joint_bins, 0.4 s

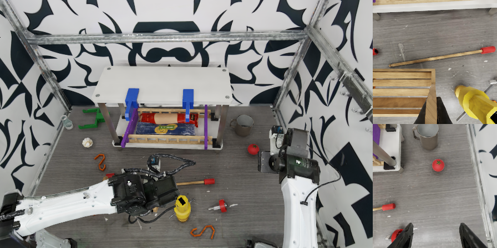R joints -17 62 65 -58 -7 -10, 271 -364 225, 57 -6 -82, -9 -100 1, 61. L joints -73 90 79 -65 -32 -61, 189 23 186, 56 -3 -83, -9 -100 -2, 8. Camera -110 -83 889, 63 0 -77, -1 -100 -1

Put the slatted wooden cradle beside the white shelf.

128 128 128 128 128 128 167 154 157 152 141 132 144 0
